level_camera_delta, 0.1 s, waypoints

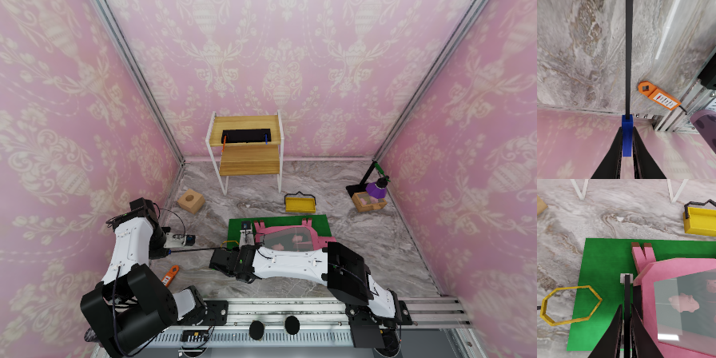R -72 718 255, -1 76 65, 100 -3 6, 12. L -379 687 226, -16 99 -2, 15 0 -99, 14. Camera 797, 0 77 63, 100 0 0

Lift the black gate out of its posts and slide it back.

R498491503497500502488 L500500500500501500486
